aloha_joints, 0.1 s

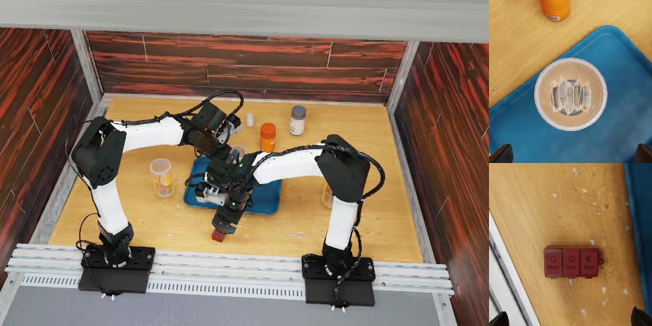R joints 71 92 60 -43 0 -1, 106 7 86, 8 24 -97, 95 -30 0, 91. L joints -43 92 65 -28 1 0, 304 26 145, 42 -40 -82, -68 -73 1, 91. Camera -606 -72 1093, 68 3 -73, 5 -100 1
[-0.749, 1.603, 1.141, -0.495, 0.010, 0.001, 0.99, 1.235, 1.603, 1.055, -0.757, -0.005, -0.018, 0.99]

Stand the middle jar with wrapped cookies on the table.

[-0.747, 1.611, 1.141, -0.488, 0.013, 0.003, 1.00, 1.235, 1.603, 1.056, -0.759, -0.005, -0.018, 1.00]
